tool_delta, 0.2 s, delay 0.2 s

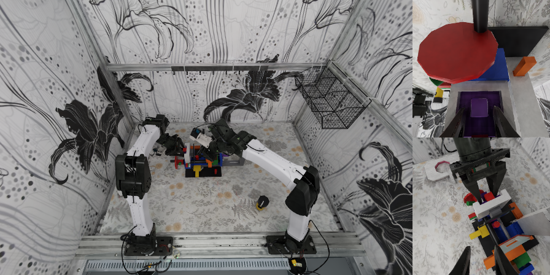R -27 650 462, -62 72 30, 43 -1 90, 31. L -125 738 520, 58 82 3, -2 -2 100, 32. Camera 895, 0 77 64, 100 1 0

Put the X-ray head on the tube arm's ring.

R439491478497477488501 L487487456498503514501
